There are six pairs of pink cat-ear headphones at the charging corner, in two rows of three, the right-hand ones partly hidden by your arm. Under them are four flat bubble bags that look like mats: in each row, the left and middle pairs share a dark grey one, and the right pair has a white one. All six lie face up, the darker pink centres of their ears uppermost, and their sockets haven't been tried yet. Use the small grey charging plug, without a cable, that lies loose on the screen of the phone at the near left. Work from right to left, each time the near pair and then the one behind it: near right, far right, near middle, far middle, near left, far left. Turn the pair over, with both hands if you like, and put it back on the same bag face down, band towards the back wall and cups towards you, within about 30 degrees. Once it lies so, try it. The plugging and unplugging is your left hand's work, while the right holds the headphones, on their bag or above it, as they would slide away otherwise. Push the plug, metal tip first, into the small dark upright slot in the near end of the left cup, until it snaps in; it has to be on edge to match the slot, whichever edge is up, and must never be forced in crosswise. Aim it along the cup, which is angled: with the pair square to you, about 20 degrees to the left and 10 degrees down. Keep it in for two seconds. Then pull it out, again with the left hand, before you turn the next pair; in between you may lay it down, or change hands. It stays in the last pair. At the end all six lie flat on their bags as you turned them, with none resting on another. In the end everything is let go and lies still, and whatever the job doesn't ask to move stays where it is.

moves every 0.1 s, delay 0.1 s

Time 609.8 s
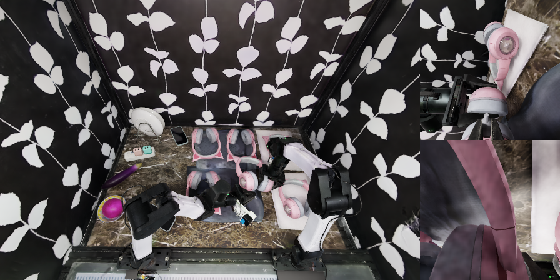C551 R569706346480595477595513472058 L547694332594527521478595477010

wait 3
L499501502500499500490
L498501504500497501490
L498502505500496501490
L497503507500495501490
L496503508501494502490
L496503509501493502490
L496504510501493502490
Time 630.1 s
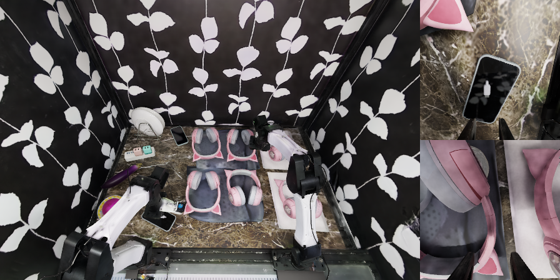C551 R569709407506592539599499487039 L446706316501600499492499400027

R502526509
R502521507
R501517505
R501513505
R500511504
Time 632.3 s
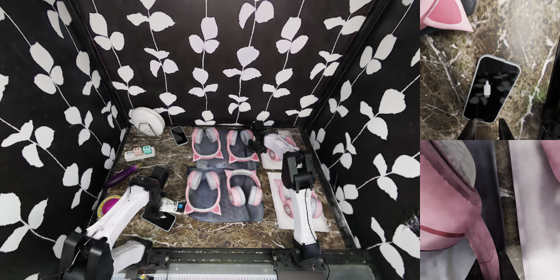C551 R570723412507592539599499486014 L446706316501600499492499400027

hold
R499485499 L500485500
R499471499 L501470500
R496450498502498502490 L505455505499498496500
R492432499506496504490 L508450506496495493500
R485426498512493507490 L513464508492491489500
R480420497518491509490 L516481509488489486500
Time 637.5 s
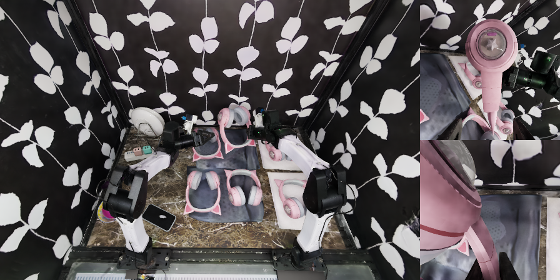C551 R552677409470565570595524519014 L503662387591511541532420449058

hold
hold
hold
hold
L509504497500499500500
L517508495501497499500
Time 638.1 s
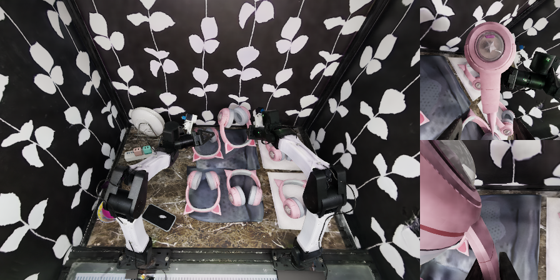C551 R552677409470565570595524519014 L503662387590510542532421449058

L525509499501497499500
L525506505501497499500
L519502512501497500500
L514496514502496499500
L511490514503497499500
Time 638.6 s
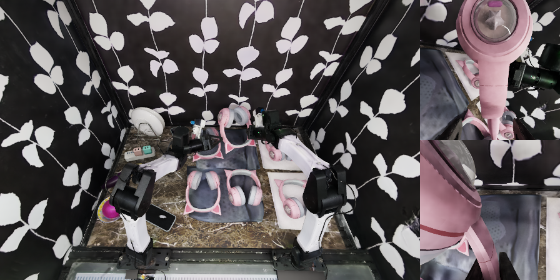C551 R552677409470565570595524519014 L513668386590512542533420451058

L510489512503498499500
L509490510503498499500
L508492509
L508493508
L509492509
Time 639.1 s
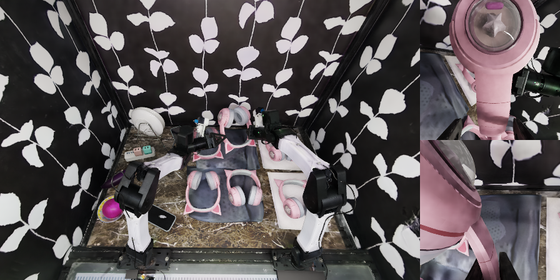C551 R552677409470565570595524519014 L517668388589511544534420450058

L507492508
L504492507
L502492505
L501492505
L501492505
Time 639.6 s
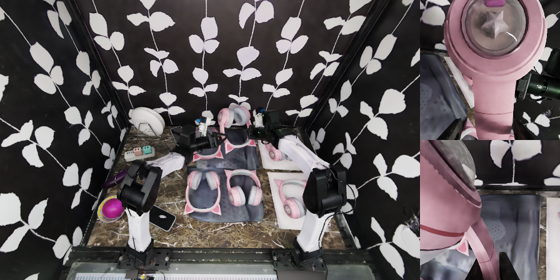C551 R552677409470565570595524519014 L519668389589511544534420450058

L501492504
L501493503
L500496501
hold
hold
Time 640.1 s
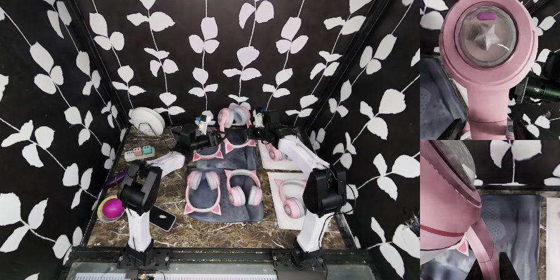C551 R552677409470565570595524519014 L519666390589509545534421449058

hold
L500500500500500500460
L500500500500500500460
L500500500500500500460
L499500501500500500469
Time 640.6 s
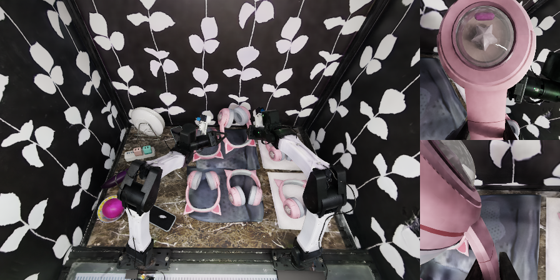C551 R552677409470565570595524519014 L519666390589509544534421449031

L500500500500500500469
L500500501500500500469
L500500500
hold
R500499500500500500528
R500499500500500500528
R500500500500500500522
R500503498 L500493500
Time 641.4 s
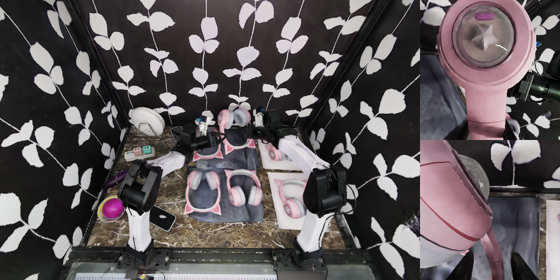C551 R552675410470563571595524519041 L519668390589512544535420452031

R501505498 L500488500505501498490
R501506498 L500487500505501498490
R505497488 L500487500505501498490
R510488478 L500488500504501498490
R514479468 L500489500504501499490
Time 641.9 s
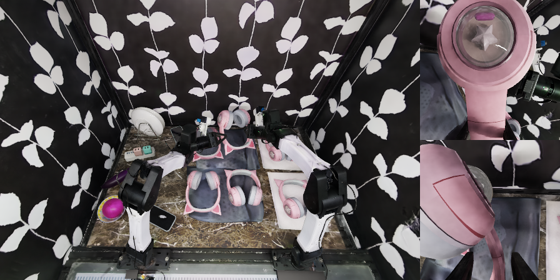C551 R552673408469563571595524520041 L519669391589512545535420452031

R517477462 L500491499503501499490
R518484464496500498500 L500492499
R518494463492499496500 L500494498
R517501462489499493500 L500495498
R515504462487498492500 L500496499
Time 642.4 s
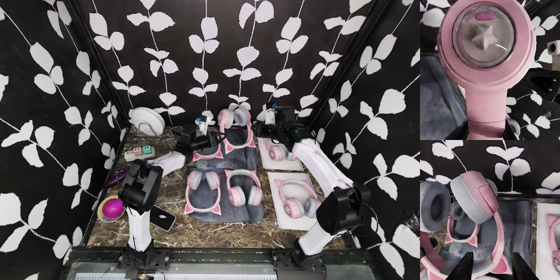C551 R557658397469559574595525520041 L519667391589510544534420450031

R513504462485497489500 L500496499511501505490
R511502465485496486500 L500497499521502510490
R510505474487497488500 L500497499520502509490
R509510474486497487538 L499497500533503515490
R508514474486497487538 L499497500542504520490
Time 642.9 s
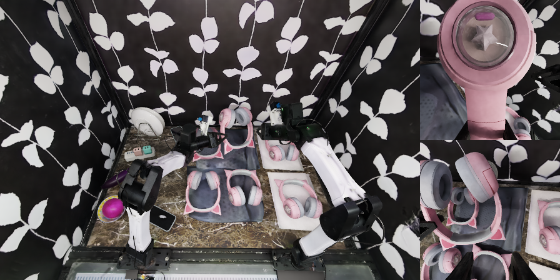C551 R560652387472569567596519521050 L519668391589510544538432438031

R506514479487498488520 L499497500539504518490
R505517486490498490500 L499498500545504522490
R505520492491499492500 L499498500552505525490
R504522496492499493500 L499498499561506529490
R503519498494499494500 L499498500565507531490
